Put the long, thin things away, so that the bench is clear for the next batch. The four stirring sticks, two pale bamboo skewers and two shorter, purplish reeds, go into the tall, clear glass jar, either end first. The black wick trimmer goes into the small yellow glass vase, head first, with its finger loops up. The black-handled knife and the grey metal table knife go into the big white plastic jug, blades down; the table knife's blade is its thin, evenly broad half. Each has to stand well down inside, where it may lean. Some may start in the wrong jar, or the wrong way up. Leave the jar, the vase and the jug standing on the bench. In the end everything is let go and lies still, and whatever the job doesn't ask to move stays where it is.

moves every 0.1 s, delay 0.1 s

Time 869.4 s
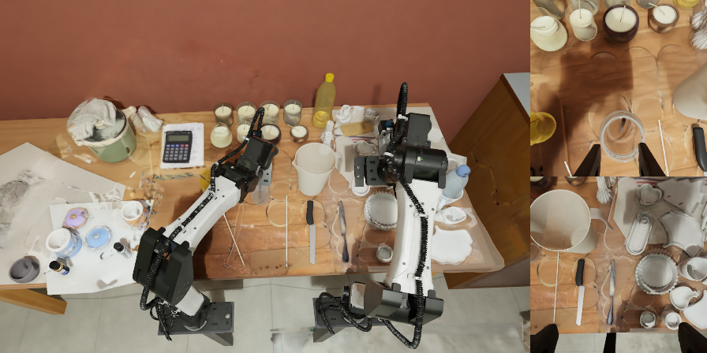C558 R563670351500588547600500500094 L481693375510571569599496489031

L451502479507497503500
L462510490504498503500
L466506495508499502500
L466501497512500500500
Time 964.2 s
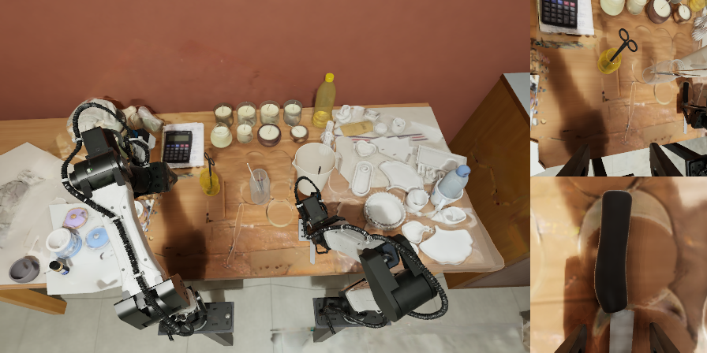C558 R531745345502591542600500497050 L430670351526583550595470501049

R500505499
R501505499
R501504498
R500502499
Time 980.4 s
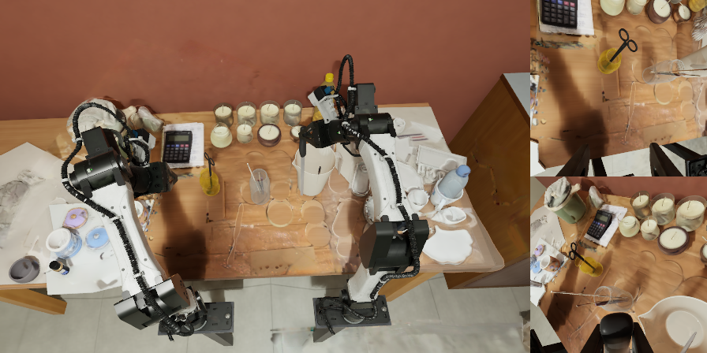C558 R524669386432557546573544553022 L430670351526583550595470501049

R535430522524514520490
R539432521526515514490
R535439516524512508490
R528447511522507504490
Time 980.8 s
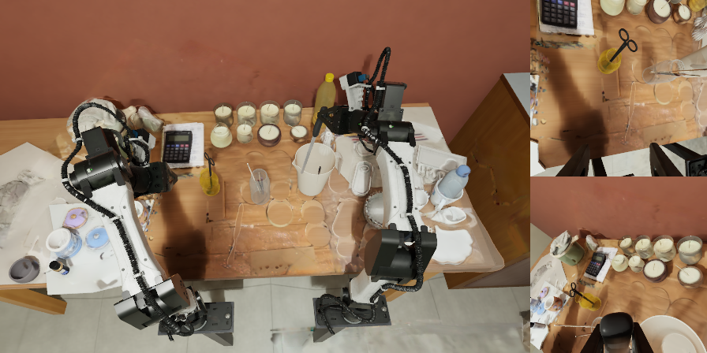C558 R536659393436540566576548544022 L430670351526583550595470501049

R521455507519504501490
R517460505517502500490
R514461503516501499490
R512461503516501499490
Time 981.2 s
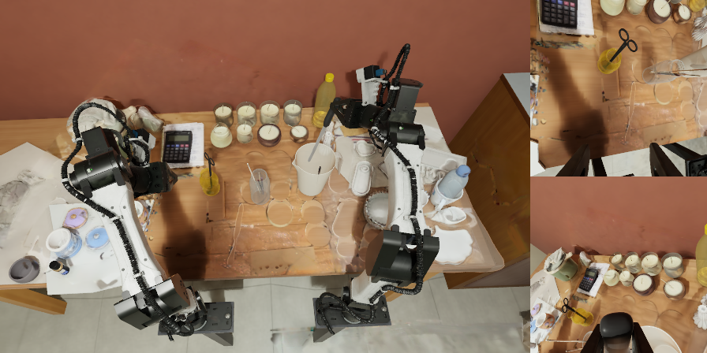C558 R542656395440537571578547541022 L430670351526583550595470501049

R511461503516500498490
R510461503516500498490
R510462503516500498490
R510464504516500498490
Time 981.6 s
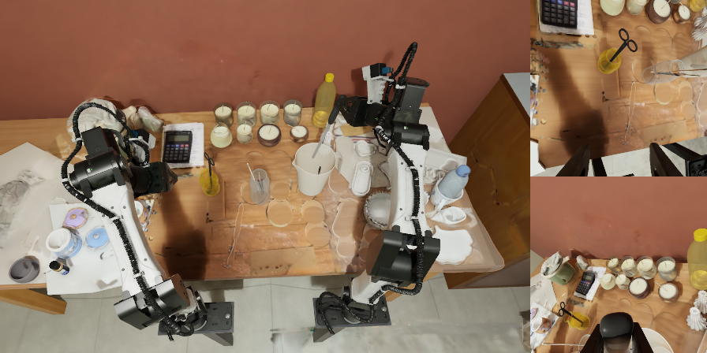C558 R544654396442535574579545541022 L430670351526583550595470501049

R509466504515499498490
R506466503515499498490
R504467502514498498490
R502469502514498498490
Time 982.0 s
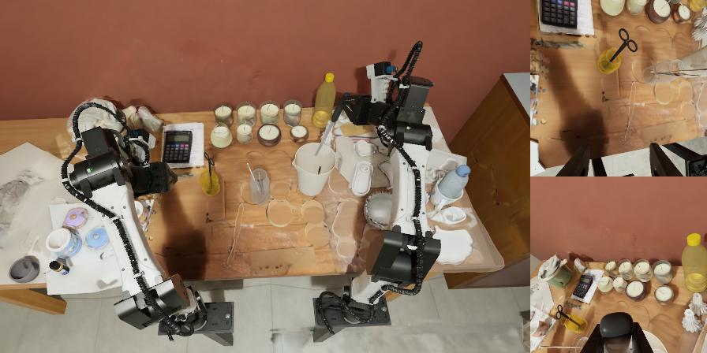C558 R546653396443534575580545540022 L430670351526583550595470501049

R502469502514498498490
R502469502513498498490
R502472501512498498490
R500478501510498499490
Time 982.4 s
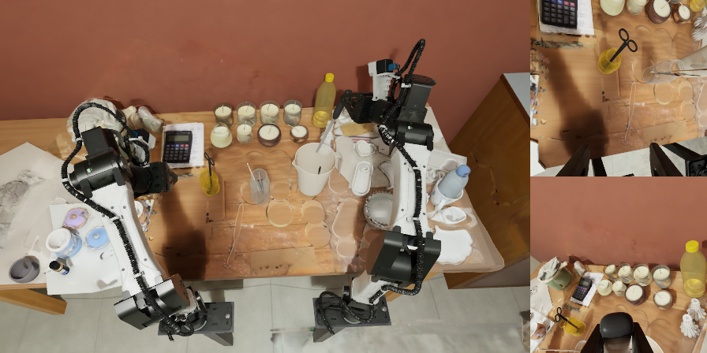C558 R547649397443530577580541543022 L430670351526583550595470501049

R499488501506498499490
R499494500503499500490
R499498499
hold
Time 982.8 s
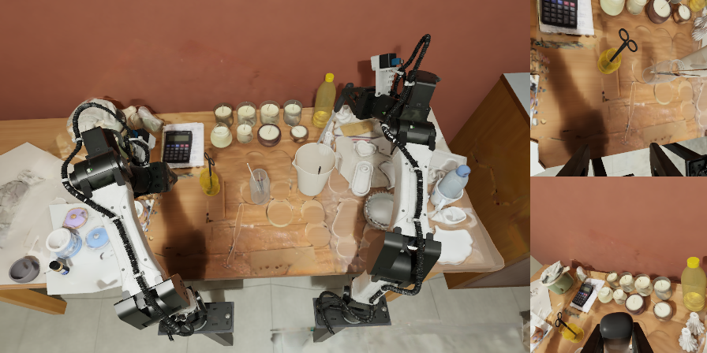C558 R547646398442526577580538547022 L430670351526583550595470501049

hold
hold
R500502499
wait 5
R501516499501500499490
R502530498503500497490
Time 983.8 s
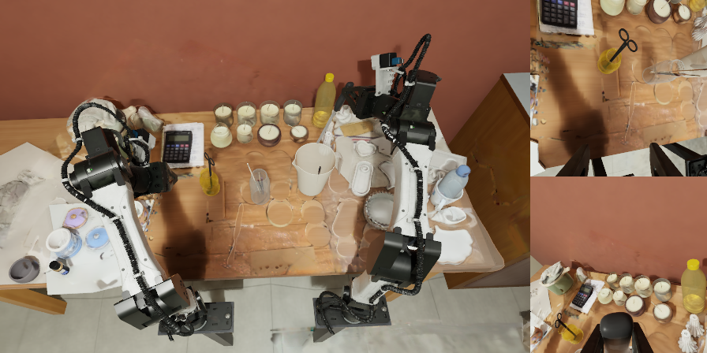C558 R547646397442525577580538547022 L430670351526583550595470501049

R500540498503500497490
R498539501505500497490
R497534502506500498490
R494531501507500498490
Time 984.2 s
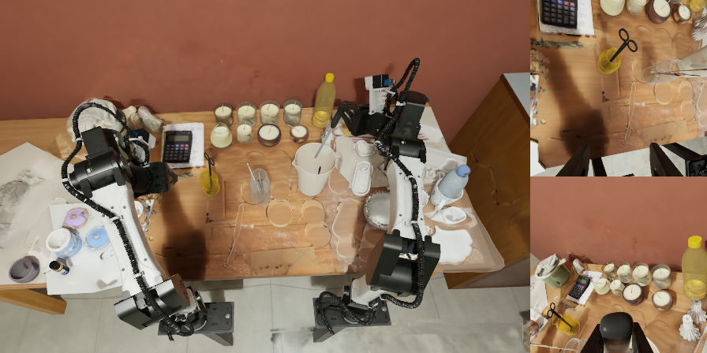C558 R546663395442528576579540546022 L430670351526583550595470501049

R493530500507501498490
R492531500506501498490
R493518502506501498490
R495519504505501498490
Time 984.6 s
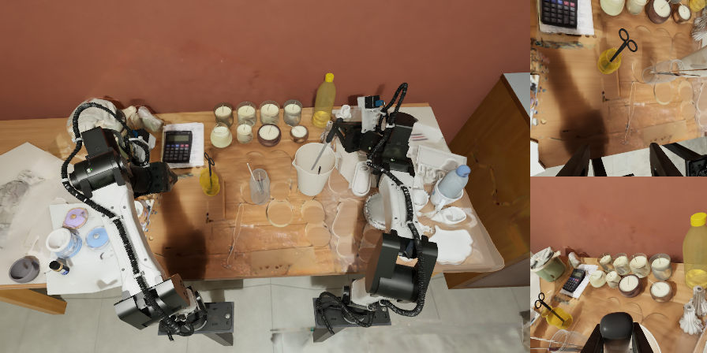C558 R544677393442527577579539547022 L430670351526583550595470501049

R497523504505501498490
R496534503503501499490
R497527504
R498524506
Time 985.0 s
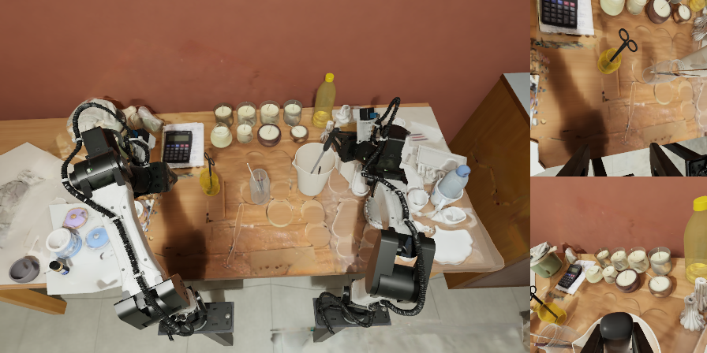C558 R544685392442527577580538547022 L430670351526583550595470501049

R499523507502501499490
R499529506
R499526507497501500490
R499524507497501500490
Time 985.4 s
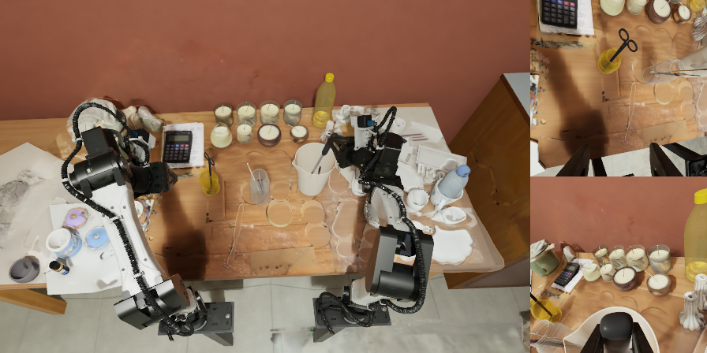C558 R544690392442525577580536548022 L430670351526583550595470501049

R499522506
R498524505497501500490
R498525505496501500490
R498523506496501500490
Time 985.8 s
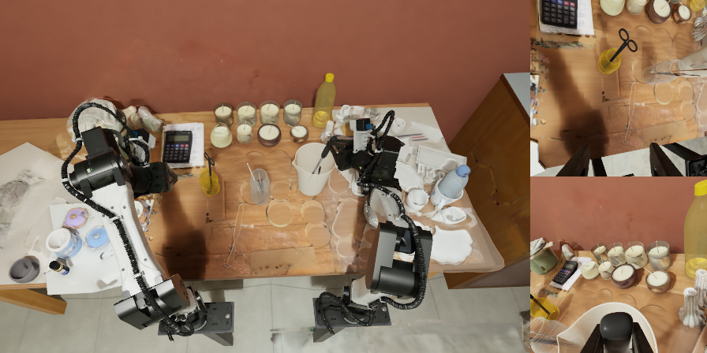C558 R544693392442525577580536548022 L430670351526583550595470501049

R498522506497501500490
R499523505496501500490
R499523505496501500490
R499520505496501500490
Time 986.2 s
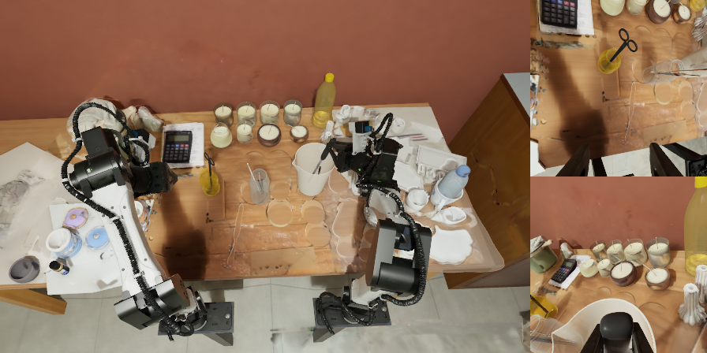C558 R544696392442525577580537548022 L430670351526583550595470501049

R498517505497501500490
R498515504497501500490
R498515504497501500490
R499515504496501500490
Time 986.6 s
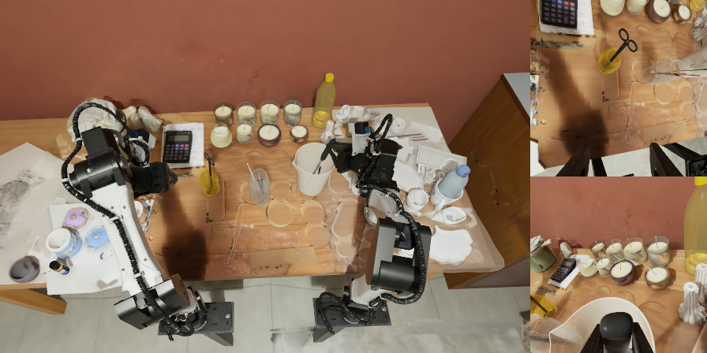C558 R544696392442525577580537548022 L430670351526583550595470501049

R498515504496501500490
R499513503497501500490
R499509502
R500504501
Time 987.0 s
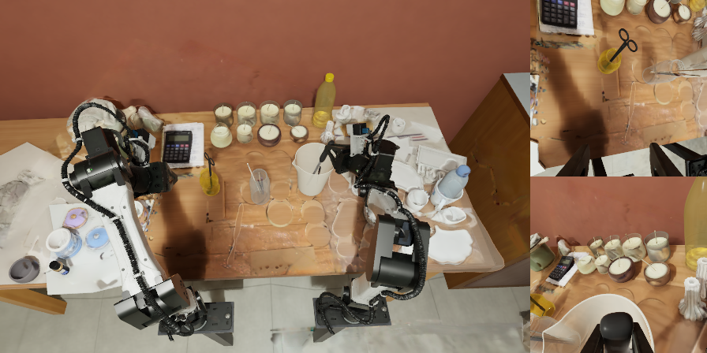C558 R543700393442528577580538546022 L430670351526583550595470501049

hold
hold
hold
hold
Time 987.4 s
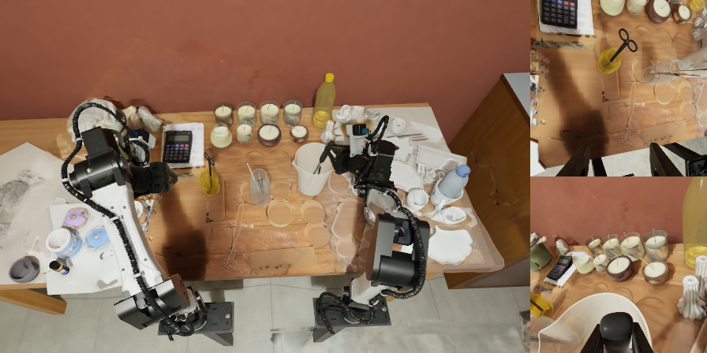C558 R543700393443527577580538546022 L430670351526583550595470501049

hold
R500500500500500501528
R500500500500500501528
R500501500499500501523
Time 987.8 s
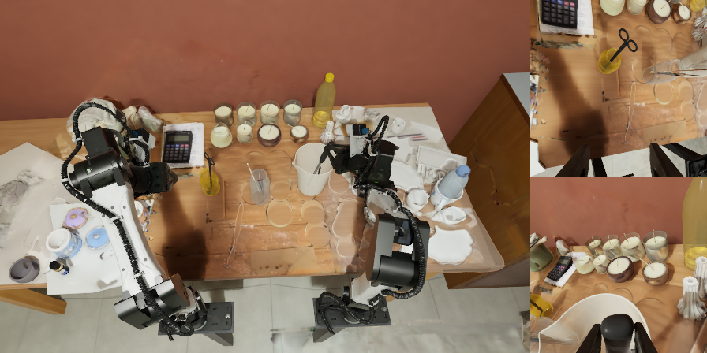C558 R543699394443527578580537546048 L430670351526583550595470501049

R500502499
R500502499
R500502499
R500502499
R504496494
R507489488
R517472475
